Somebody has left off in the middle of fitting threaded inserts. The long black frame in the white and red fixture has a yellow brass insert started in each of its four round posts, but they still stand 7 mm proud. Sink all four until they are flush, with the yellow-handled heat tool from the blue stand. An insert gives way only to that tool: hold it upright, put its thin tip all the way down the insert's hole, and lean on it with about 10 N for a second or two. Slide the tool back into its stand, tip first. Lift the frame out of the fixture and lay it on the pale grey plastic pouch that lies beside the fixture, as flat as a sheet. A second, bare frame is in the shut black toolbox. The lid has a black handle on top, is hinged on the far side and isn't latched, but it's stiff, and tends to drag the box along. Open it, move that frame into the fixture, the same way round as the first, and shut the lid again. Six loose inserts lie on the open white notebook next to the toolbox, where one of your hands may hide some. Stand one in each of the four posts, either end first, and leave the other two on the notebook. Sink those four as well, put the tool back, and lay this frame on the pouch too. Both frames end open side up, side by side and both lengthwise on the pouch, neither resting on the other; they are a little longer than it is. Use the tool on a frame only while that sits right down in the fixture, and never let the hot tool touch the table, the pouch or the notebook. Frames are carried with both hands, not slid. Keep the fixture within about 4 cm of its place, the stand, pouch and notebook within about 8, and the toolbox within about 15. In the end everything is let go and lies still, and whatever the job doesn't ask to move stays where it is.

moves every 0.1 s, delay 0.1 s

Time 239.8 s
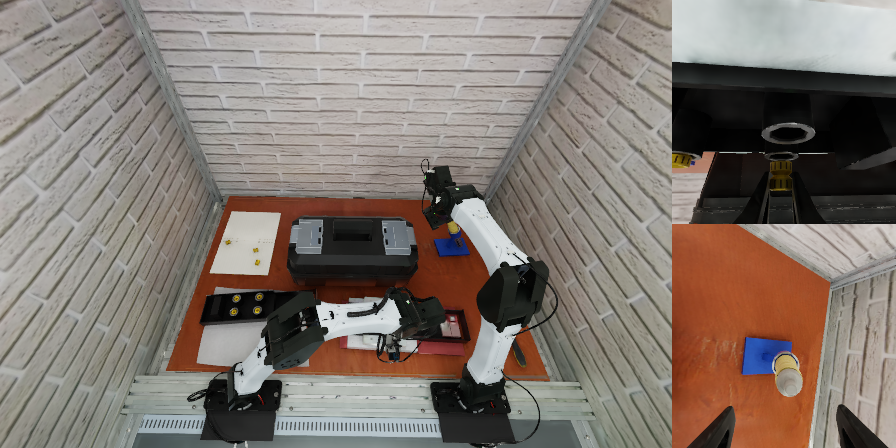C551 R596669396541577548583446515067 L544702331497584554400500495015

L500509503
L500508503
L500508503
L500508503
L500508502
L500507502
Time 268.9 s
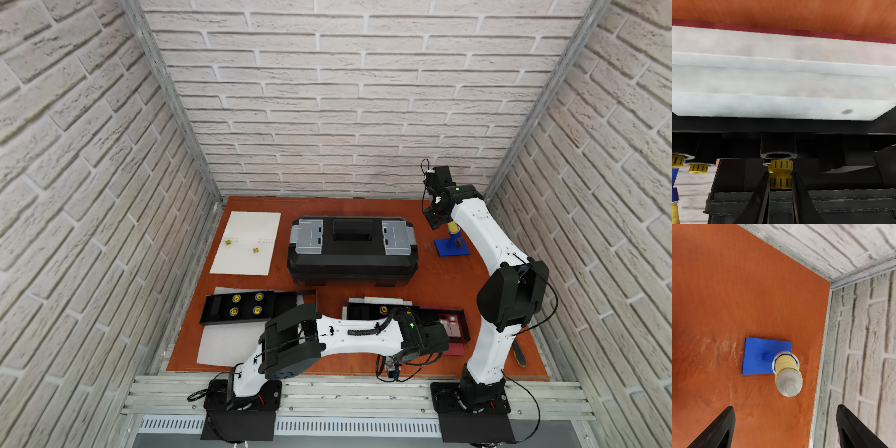C551 R596669396541577548583446515067 L543702321497581559400500495015

L501498500
L501498500
L502498499
L502499500
L502500500500500501500
L501501501
L501502502
L501503503
L501504503500499502500
L501506503
L501507503
L501507503
L501507503
L501507503
L501507503
L501506503
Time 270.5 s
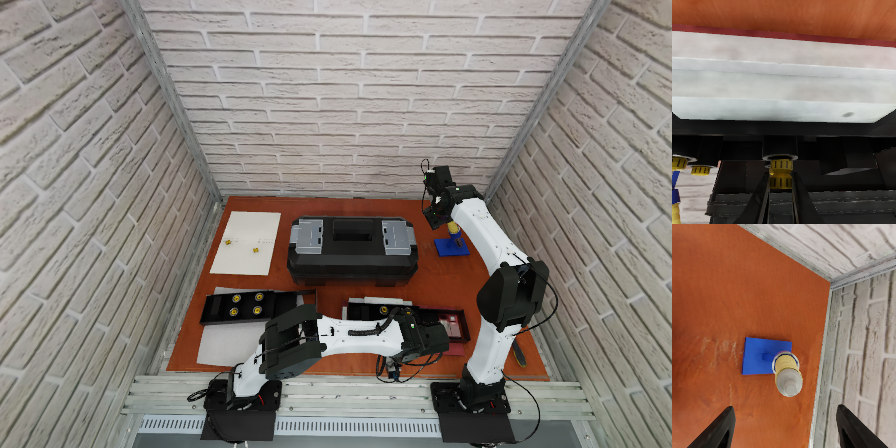C551 R596669396541577548583446515067 L543703321497581558400499496015

L501503502
L501502500
L500502500
hold
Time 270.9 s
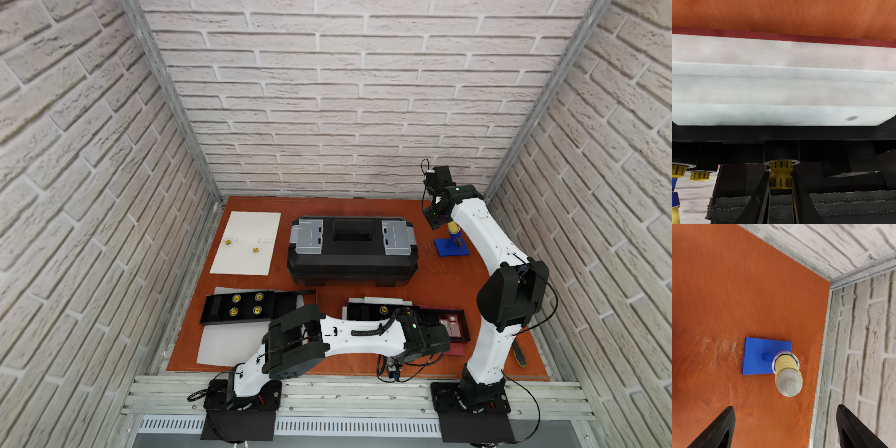C551 R596669396541577548583446515067 L543703321496581559400498496015

hold
hold
hold
hold
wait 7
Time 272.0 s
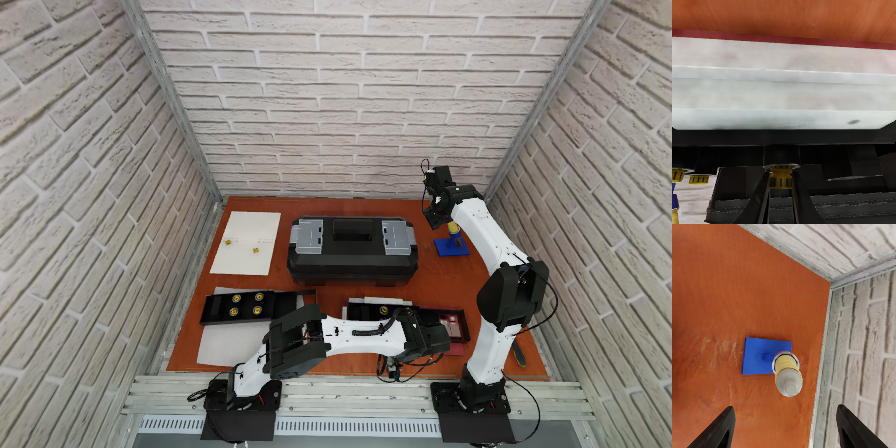C551 R596669396541577548583446515067 L543704321495581559400498495015

hold
L500499500500500500514
L500499500500500500505
hold
L499498501501500501495
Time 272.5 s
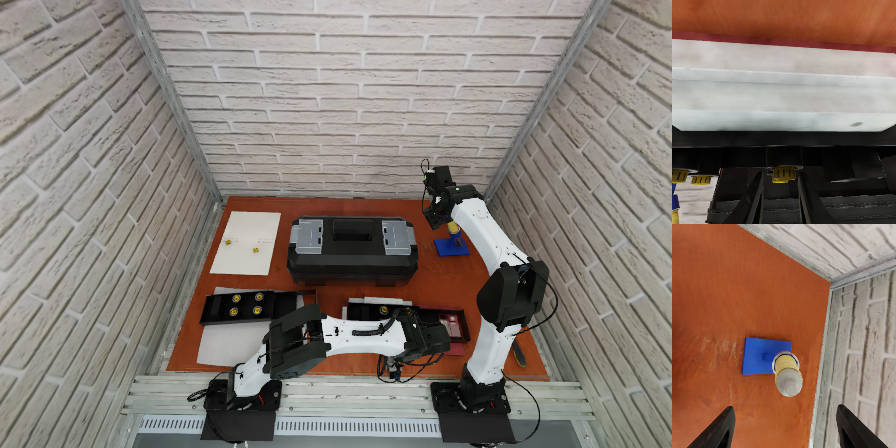C551 R596669396541577548583446515067 L544704321496581558400499495022

L498498501
L499498501
L499498501
L499492501501500501508
L498485501501500501508
L495471501500498499508
